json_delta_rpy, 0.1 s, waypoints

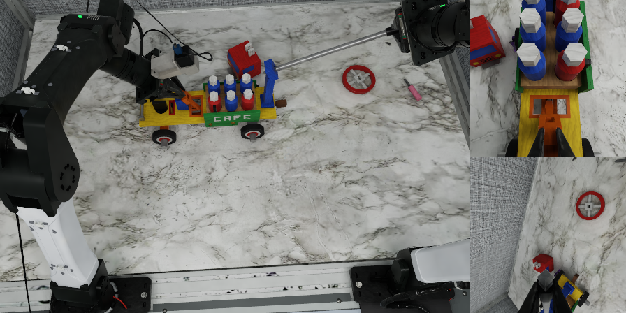R 404 -275 295, 64 8 -76, -71 -31 -63, 14. L 403 134 130, 1 -64 -77, -100 -3 0, 11. Camera -24 27 790, 38 -1 -93, -5 -100 -1

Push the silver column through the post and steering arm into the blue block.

{"right": {"position": {"x": -0.4, "y": 10.7, "z": -4.9}, "rotation": {"roll": -0.1, "pitch": -0.1, "yaw": 0.5}, "grip": 0.00}, "left": {"position": {"x": -0.2, "y": -0.4, "z": 0.0}, "rotation": {"roll": 0.0, "pitch": 0.0, "yaw": -0.2}, "grip": 0.00}}
